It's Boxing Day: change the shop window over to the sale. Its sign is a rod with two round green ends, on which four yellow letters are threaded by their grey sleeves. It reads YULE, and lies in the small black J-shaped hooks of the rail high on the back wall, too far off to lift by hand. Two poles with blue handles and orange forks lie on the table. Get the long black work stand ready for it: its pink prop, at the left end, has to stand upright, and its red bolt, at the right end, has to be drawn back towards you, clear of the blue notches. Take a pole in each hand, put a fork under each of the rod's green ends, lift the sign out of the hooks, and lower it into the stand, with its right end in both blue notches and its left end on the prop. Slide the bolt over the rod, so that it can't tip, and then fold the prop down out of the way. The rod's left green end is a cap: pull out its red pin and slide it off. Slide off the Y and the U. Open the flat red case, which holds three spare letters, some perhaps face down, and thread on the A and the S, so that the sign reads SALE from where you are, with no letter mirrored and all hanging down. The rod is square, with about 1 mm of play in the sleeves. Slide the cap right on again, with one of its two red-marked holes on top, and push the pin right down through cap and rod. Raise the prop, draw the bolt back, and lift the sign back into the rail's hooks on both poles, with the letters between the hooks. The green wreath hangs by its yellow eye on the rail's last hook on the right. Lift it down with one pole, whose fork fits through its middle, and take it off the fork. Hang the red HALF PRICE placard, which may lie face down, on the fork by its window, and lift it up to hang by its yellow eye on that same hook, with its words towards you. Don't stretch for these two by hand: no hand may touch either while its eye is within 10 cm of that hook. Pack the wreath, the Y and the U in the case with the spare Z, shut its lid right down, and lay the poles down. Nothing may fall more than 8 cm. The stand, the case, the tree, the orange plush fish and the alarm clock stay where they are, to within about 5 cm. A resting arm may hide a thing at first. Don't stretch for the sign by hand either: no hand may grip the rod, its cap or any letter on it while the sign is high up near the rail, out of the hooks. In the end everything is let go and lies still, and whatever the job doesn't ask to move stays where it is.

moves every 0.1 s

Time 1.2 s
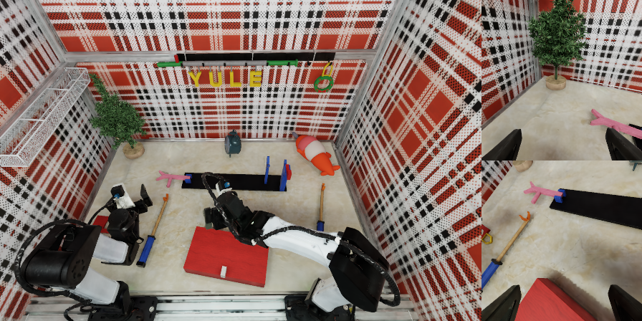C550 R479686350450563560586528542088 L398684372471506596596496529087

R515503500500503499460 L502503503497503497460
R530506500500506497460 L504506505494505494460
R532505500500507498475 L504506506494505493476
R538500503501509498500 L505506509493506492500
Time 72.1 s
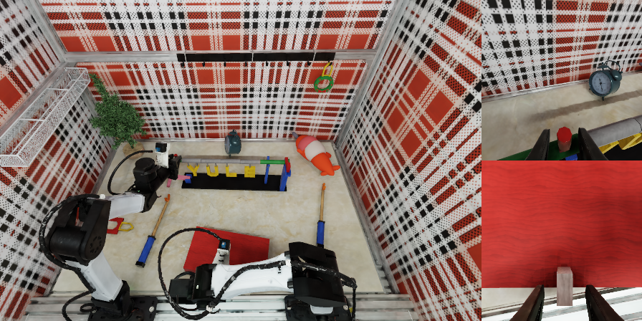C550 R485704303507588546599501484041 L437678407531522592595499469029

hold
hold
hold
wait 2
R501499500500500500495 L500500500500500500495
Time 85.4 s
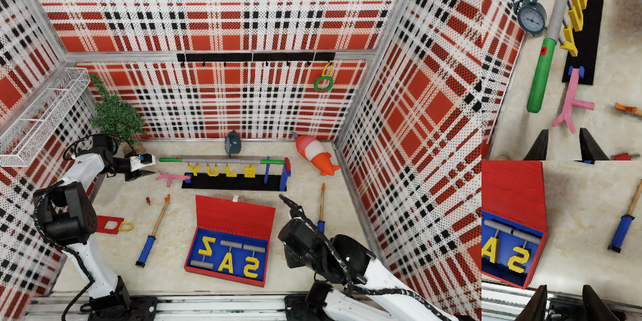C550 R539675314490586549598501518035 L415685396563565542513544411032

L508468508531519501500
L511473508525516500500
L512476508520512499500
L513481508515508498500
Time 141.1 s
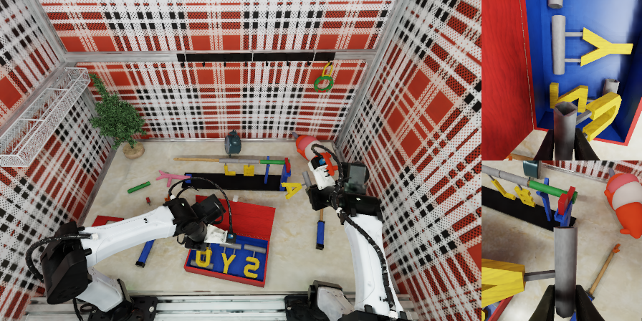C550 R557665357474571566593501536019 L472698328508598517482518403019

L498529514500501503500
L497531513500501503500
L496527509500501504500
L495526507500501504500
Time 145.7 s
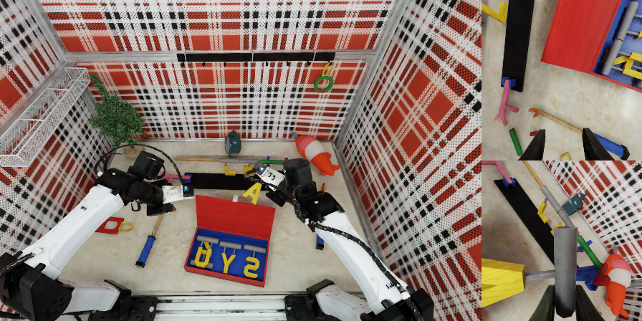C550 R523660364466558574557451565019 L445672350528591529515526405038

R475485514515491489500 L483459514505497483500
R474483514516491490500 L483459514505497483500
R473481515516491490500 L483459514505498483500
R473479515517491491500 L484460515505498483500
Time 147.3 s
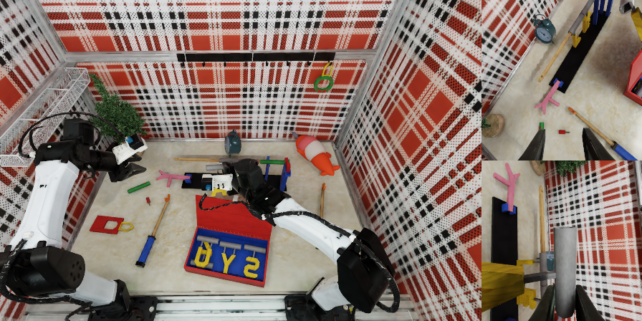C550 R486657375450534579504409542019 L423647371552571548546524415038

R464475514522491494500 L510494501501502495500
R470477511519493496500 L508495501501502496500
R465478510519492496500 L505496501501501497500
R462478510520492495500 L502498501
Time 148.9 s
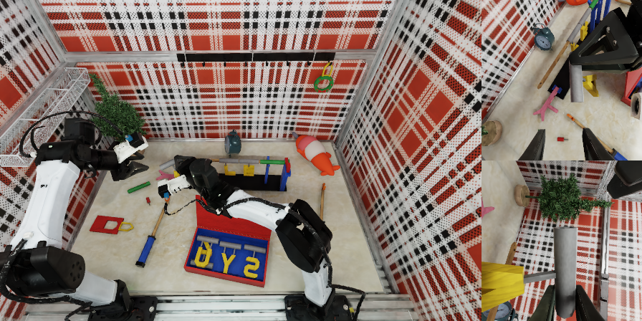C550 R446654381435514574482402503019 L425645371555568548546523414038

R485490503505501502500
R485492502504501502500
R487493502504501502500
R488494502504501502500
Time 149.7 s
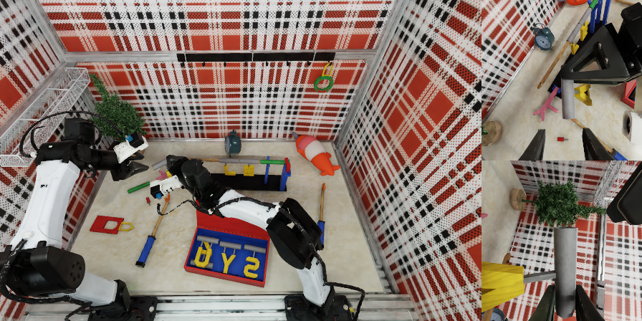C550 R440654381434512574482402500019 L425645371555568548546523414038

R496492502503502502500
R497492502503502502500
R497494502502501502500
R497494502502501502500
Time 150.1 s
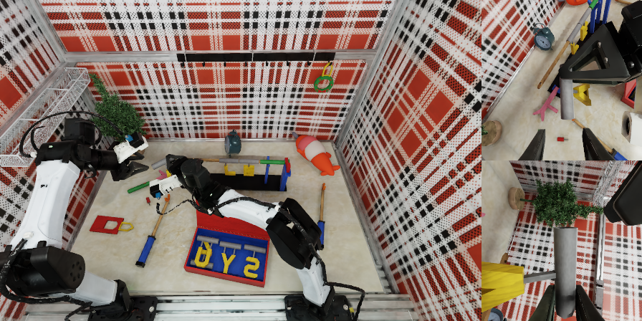C550 R440653382434511574482402499019 L425645371555568548546523414038

R497495501502501502500
R498497501
R499498500
hold
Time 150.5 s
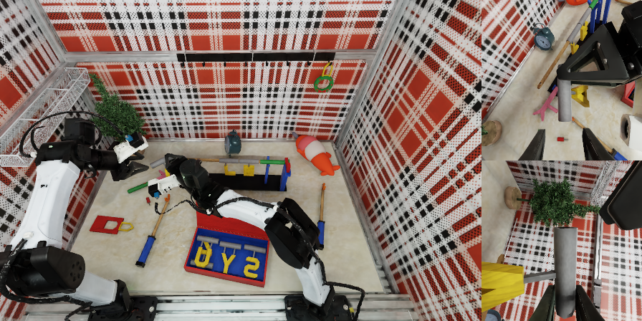C550 R439653382435510575483401498019 L425645371555568548546523414038

hold
hold
hold
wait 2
L505507504498500499500
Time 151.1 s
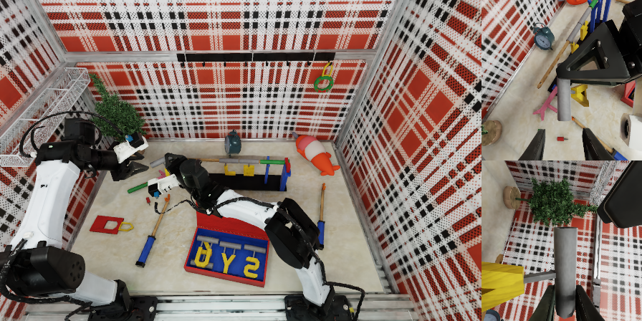C550 R439652382435509575483401498019 L425645371555568548546523414038

L509512506496500498500
L510513508496500497500
L508511510498499497500
L506507511
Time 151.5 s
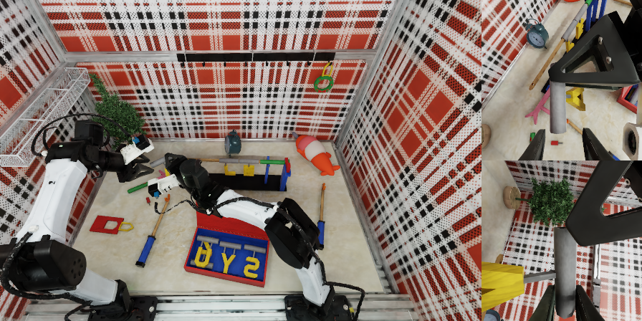C550 R439652382435509575483401498019 L428650372557570543545518412038

L507504510
L505501509
L504502509
L504502509
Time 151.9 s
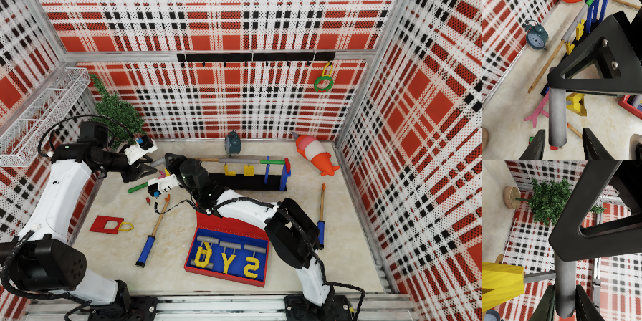C550 R439652382435509575483401498019 L430652373557569544545518412038

L505504510
L505504510
L503502509
L501500507
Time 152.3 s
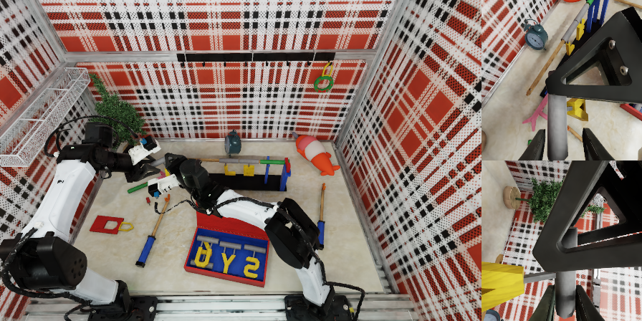C550 R439652382435509575483401498019 L431654374557569544545518412038

L500498506
L500498505
L500498504
L500499503
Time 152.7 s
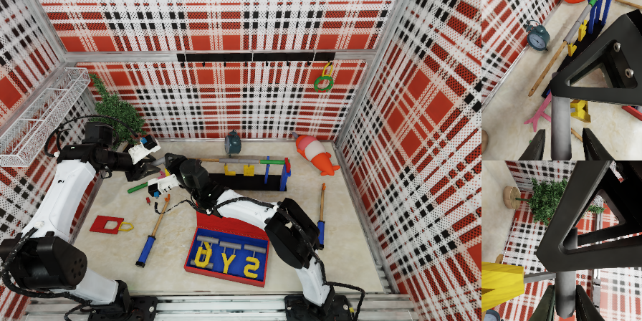C550 R439652382435509575483401498019 L431653375557569545546519413038

L500500502
hold
hold
hold
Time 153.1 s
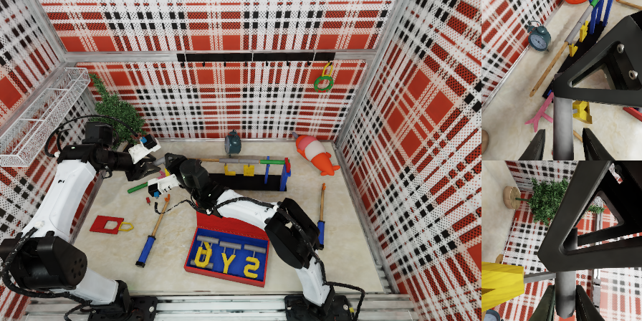C550 R439652382435509575483401498019 L431653376557568545546519413038

hold
L500500500499500500495
L500500500499500500495
L500500500499500500492
L500498499500500500492
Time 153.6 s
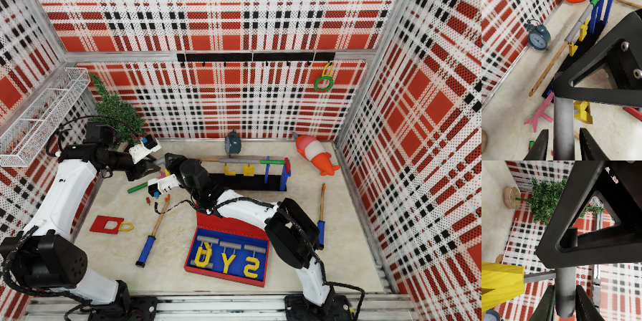C550 R439652382435509575483401498019 L431654376557569545546518413030

L500497498500500500492
L500497499500500500492
L500497499500500500492
L500496499501500500492
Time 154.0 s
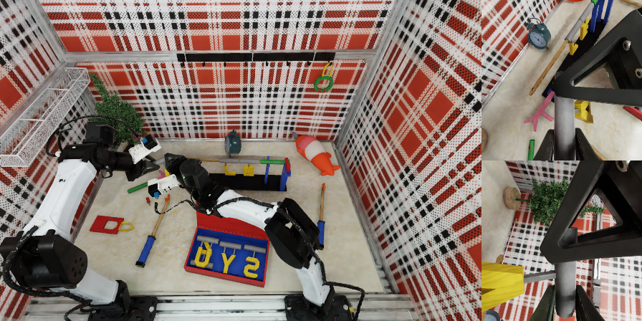C550 R439652382434509575483401498019 L431654376557569545547518413019

L501497499501501499492
L501497499501501499495
L502497499500501499495
L501497499500501499506
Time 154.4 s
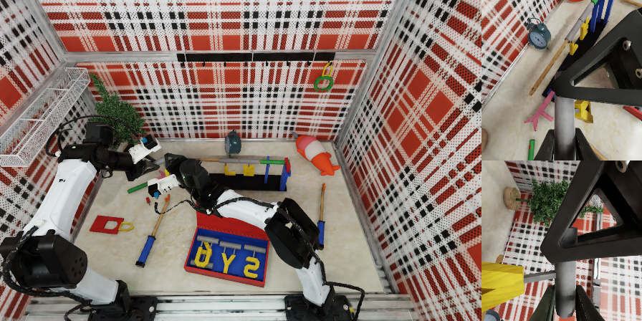C550 R439652382434509575484401498019 L431654376556569545547518413019

L501497499
L502498499
R500502500 L502499499
L502499499
L502499499
L502499499
R500502500 L502499499
R500502500 L502499499
R501502501 L502499499
L502499499
R500502500
hold
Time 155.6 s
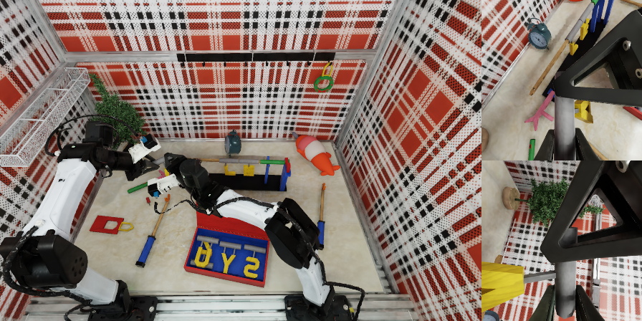C550 R439652382434509575484401497019 L431654376556569545547518413019

R500502500500500500514
R501502501500500500513
R500502500500500500509
L496502503502498503500
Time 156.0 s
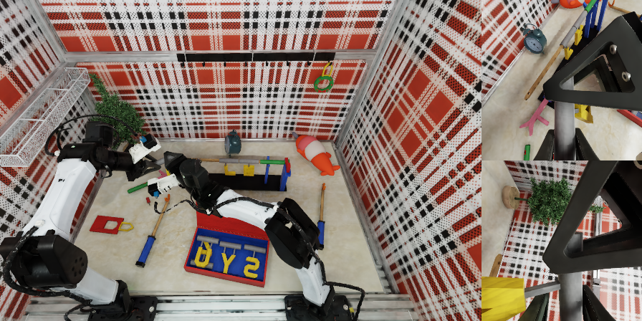C550 R439652382435509575484401497031 L433653375560567543545515412019

R499502499 L494503504502498504500
L494503504502498504500
R506501493 L494503504501498504500
R510501487 L495503503501498504500
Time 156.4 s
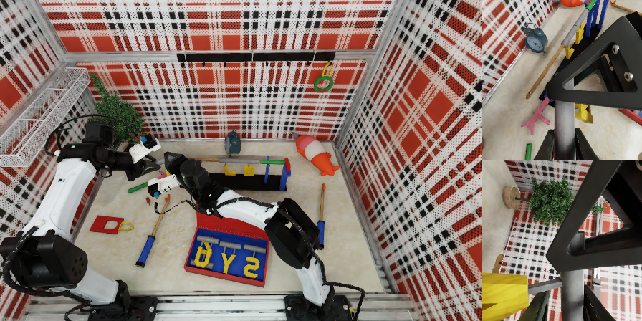C550 R439652382435509575484401497031 L432653375560568543545516412019

R514498484 L496502503501498503500
R512495485 L496500504
R511493486 L496499504
R509493487 L497499503
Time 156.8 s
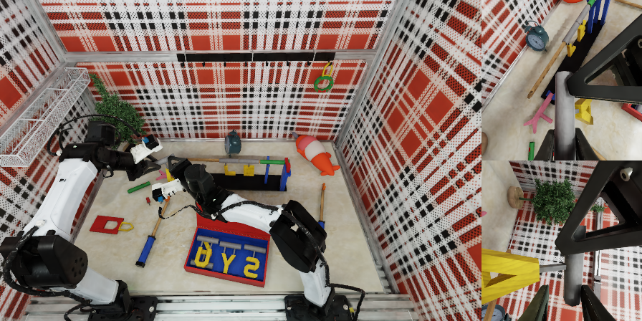C550 R443654378435510575483401498032 L432653376557569544545519413019

R509492487
R509488488 L499500498
R509483488 L500501496
R510480487502500503500 L501501496
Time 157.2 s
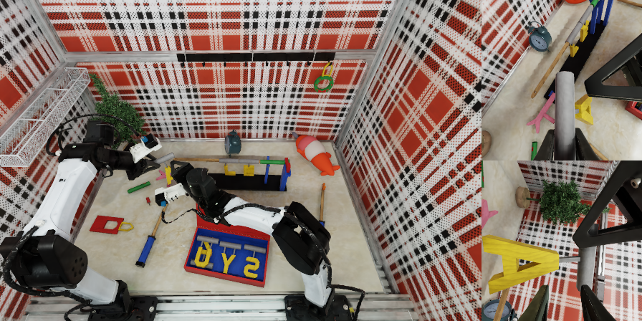C550 R445657376435512575481402500032 L432653377557568546545520413019

R509479488502500503500 L501501496
R506480490502500503500 L501501496
R504481493502500503500 L501501496
R503483494502500503500 L501501497
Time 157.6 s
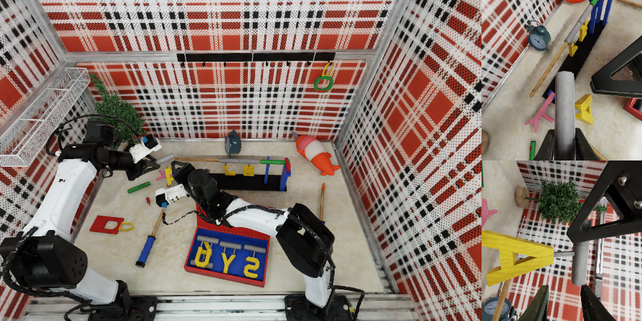C550 R446656375435512575481402499032 L432653376557569545546519413019

R503484494501500503500
R503484494501499503500
R503485495501499503500
R502490497
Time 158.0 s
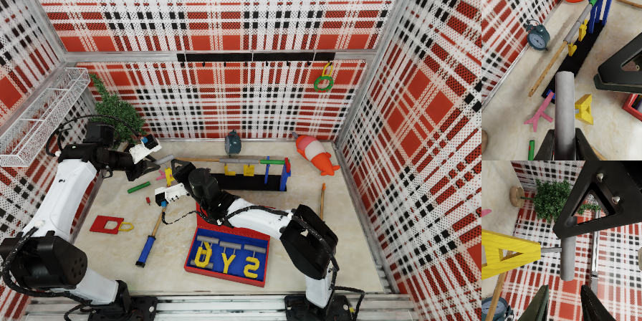C550 R447651374435509575483401498032 L432653376557569545546519413019

R500498499
R499504500
R499504500
R499504500
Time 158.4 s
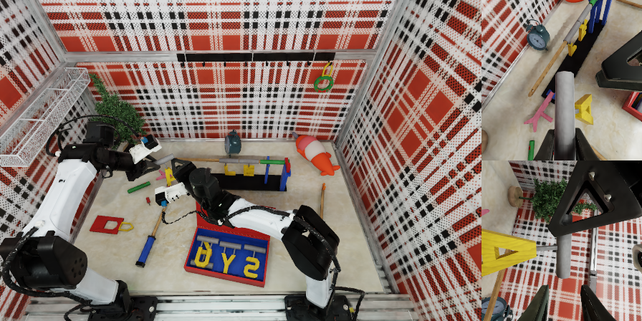C550 R447651373435509575484401498032 L432653376557569545546518413019

R499503500
R499502500
R499502500
R499502500
R499502500
R499502500
R513502507497501501495 L493507509502503501500
R527503512494502503495 L486514517504506503500
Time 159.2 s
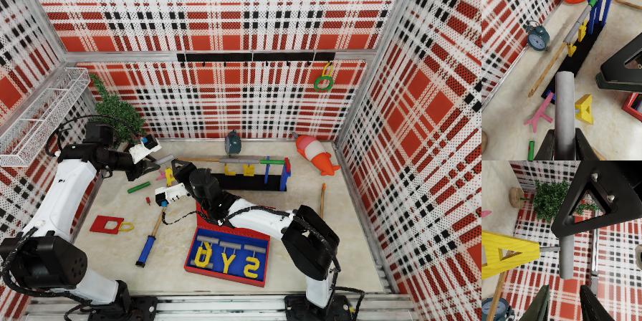C550 R448653373435510575484401500029 L431654376558569544545519413019

R531502513493502504492 L484518520505507504500
R541494518492503507492 L483522526506510505500
R543488517492503509492 L484520528509513506500
R545491516491502509492 L482519531511514506500
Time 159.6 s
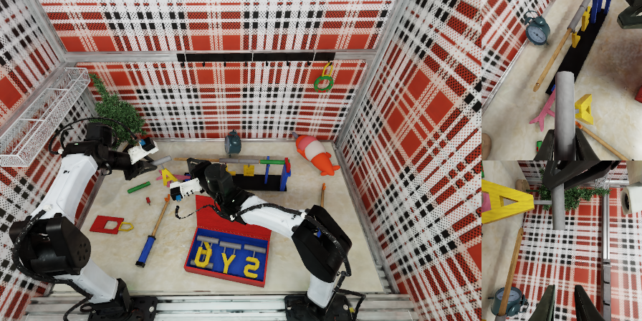C550 R458654378437514576488401507019 L426661381558570542540520411019

R532493511493501507492 L486512524510511505500
R531496510492501506493 L487512523510512505500
R533499510490500507494 L487513524511513505500
R541501512489501507495 L483517530511514506500
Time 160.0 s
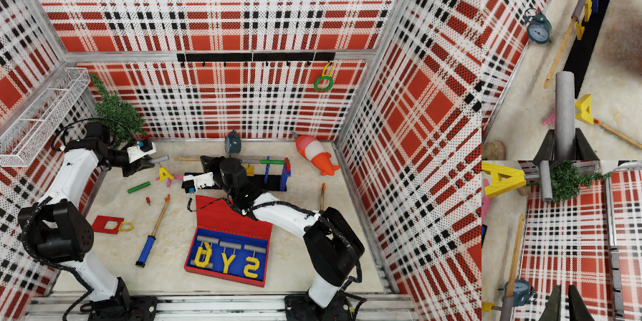C550 R470654382437516576495402517005 L421666388560569541529530409019

R534498511492502506495 L486516522508511505500
R532498509491501507500 L486517522508512505500
R533501508490500508500 L486516522509513505500
R540504509488501508500 L483519527509514505500
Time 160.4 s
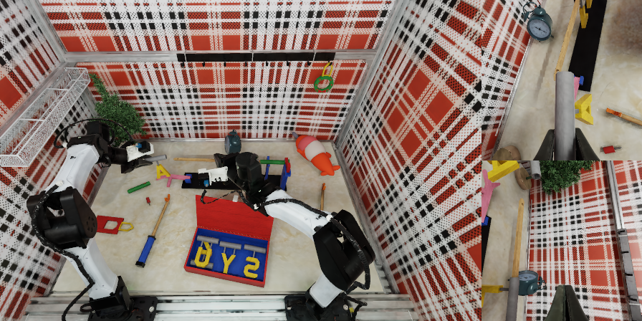C550 R481655386438519576503404526000 L416672396560569541518538409019

R534501508491502507500 L487519519506511504500
R531501506491501507500 L487521517505511504500
R532503505490501508500 L487521517506512504500
R540506507488501509500 L483522524507514505500
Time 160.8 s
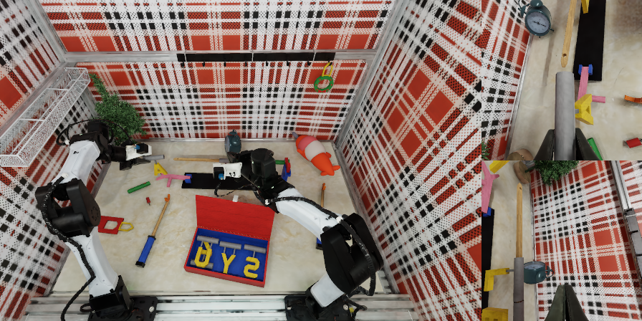C550 R492656389439522576510407535000 L411677403561569540508545411019

R533503506491502507500 L487520517505511504500
R532503504491501508500 L497519511503510503500
R532504503490501510500 L508516506502509502500
R540506504488501511500 L512514510503510502500
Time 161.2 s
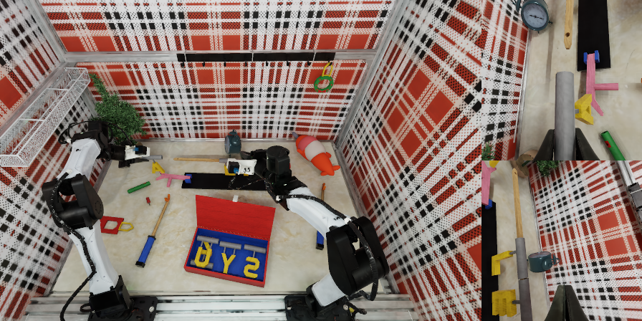C550 R501658391440524576518411542000 L408681407561569539500549413019

R532503504490502508500 L510514508502508501500
R530504501490501509500 L516512505500506501500
R531506499489501510500 L521509500499504500500
R536507500488501512500 L524507500499503500500
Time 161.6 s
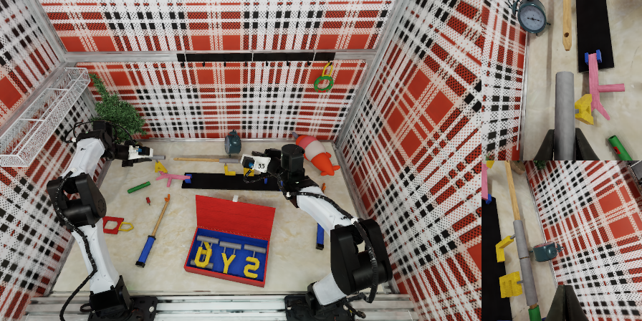C550 R514661394441527576529419551000 L411684409562569537495551414019

R543508501487503513500 L519506499
R541508498487503514500 L511500500
R536508496487502513500 L504496501
R536507494487502514500 L503496500
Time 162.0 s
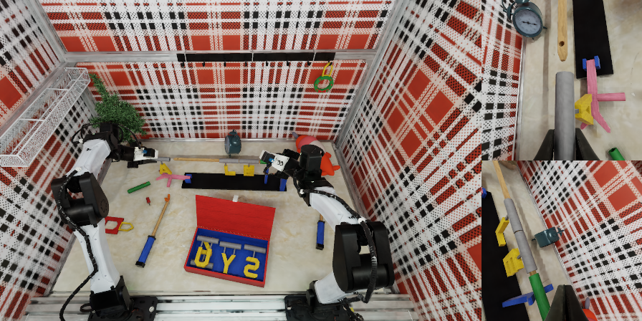C550 R528664395442529576542430558000 L414686409563569536494550414019

R538506493487502515500 L503496499
R534507492488502514500 L502496499
R534507490487502514500 L501497499
R534507488487502516500 L501497499
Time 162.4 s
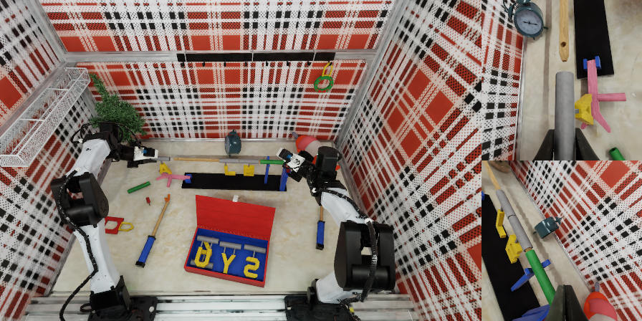C550 R539666394442529576552442562000 L414685409563569536495550414019

R530506489488501514500 L501498499
R532510489487502516500
R532512489486502518500
R524512491488502514500
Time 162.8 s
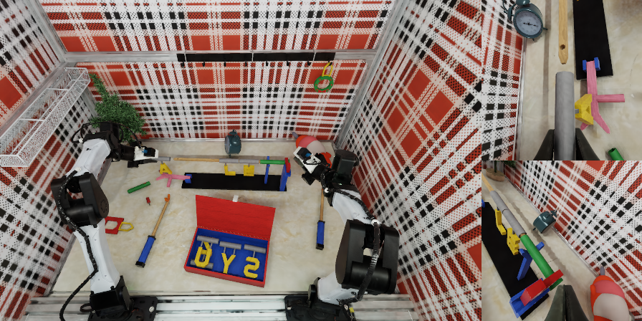C550 R552667392442528577564458564000 L415685408563569536494550414019

R522519493487502516500
R519526495485502518500
R521533498484503521500
R524534500485506522500
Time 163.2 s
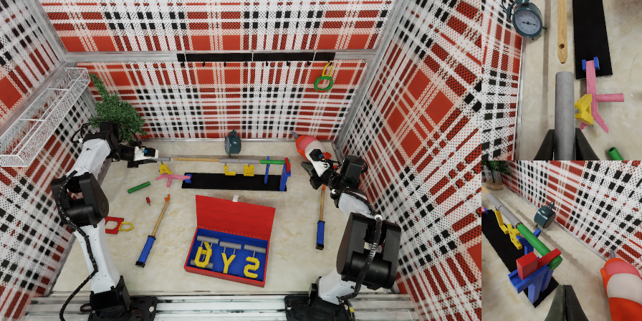C550 R559675391441529576573479565000 L414685408563569536494550413019

R510530509488504520500
R498524517491503517500
R495514517495502512500
R490506517499501507500
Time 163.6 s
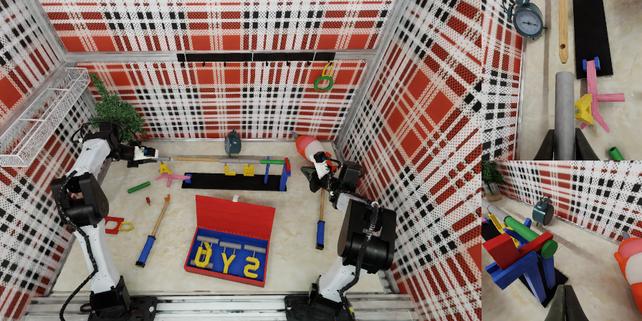C550 R560683394440528575578499563000 L414685408563569536494550414019

R489500517501500503500
R489501518
R492502518
R496500518
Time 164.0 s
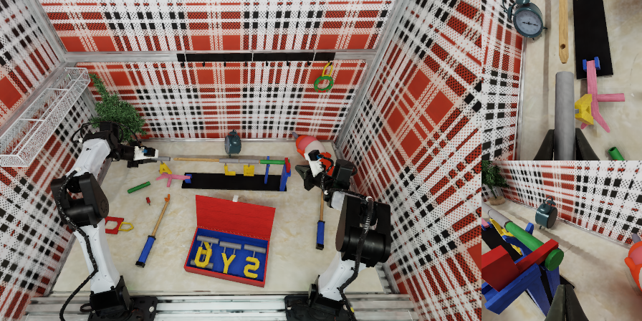C550 R555685397438527574577502564000 L414685408563569536494550414019

R499497515503502499500
R499497512503502499500
R497498510502502499500
R495499509
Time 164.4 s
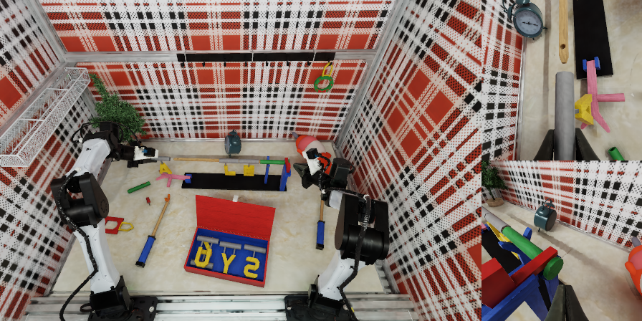C550 R554684398439526574577501563000 L414685408563569536494550414019

R494500509
R496501508
R499501507
R502501506
